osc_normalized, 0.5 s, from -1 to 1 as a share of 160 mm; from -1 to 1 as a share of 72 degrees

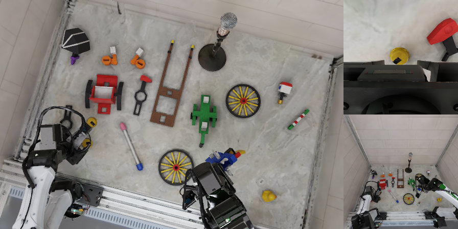R 217 -165 235, 42 -2 -91, -61 -75 -26, 32. L 175 331 51, 23 -13 -96, 44 90 -2, 55. Camera 236 -15 1139, 13 3 -99, 24 -97 0

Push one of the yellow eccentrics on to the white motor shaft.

[0.006, 0.006, 0.004, 0.001, -0.001, -0.002, 0.58, 0.056, 0.002, 0.054, -0.068, 0.188, 0.352, -0.20]
